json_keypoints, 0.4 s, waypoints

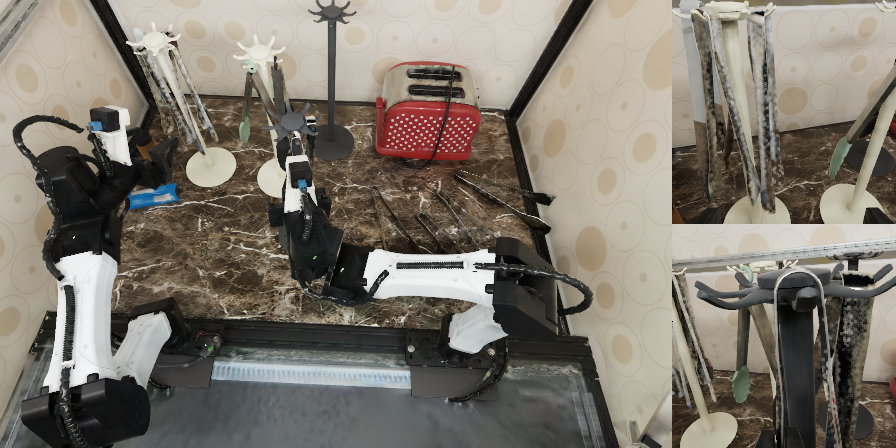R 235 43 327, 97 24 3, 24 -97 -9, 5. L 301 310 322, 96 -25 -14, -25 -97 1, 72. Camera -158 -40 862, 48 0 -88, 4 -100 2
{"right": {"points": [118.7, 14.7, 323.0, 232.2, 55.4, 328.2, 238.3, 30.8, 326.0]}, "left": {"points": [186.2, 340.2, 339.0, 289.6, 265.6, 322.3, 312.8, 355.1, 321.8]}}

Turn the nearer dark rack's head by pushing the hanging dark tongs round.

{"right": {"points": [118.6, 15.0, 324.5, 231.0, 60.1, 329.9, 239.2, 26.7, 327.0]}, "left": {"points": [186.6, 340.5, 339.3, 289.8, 265.7, 322.3, 313.2, 355.0, 321.8]}}
